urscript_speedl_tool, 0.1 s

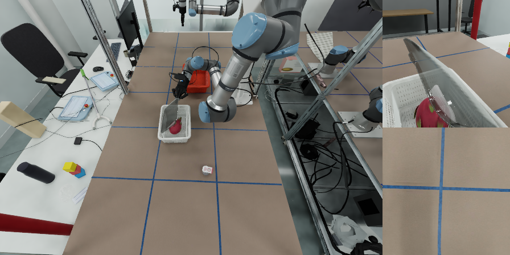R -104 778 1948, -3 100 6, 5 -6 100, 87. L -122 835 830, -36 52 -78, -91 0 42, 1. Camera 1022, -2 81 58, 100 2 0

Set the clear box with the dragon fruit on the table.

speedl(in_tool([0.000, 0.000, 0.000, 0.00, 0.00, 0.00]), a=5) # right
rq_move(1) # right
speedl(in_tool([0.008, 0.012, 0.011, -0.20, -0.03, 0.11]), a=5) # left
rq_move(255) # left
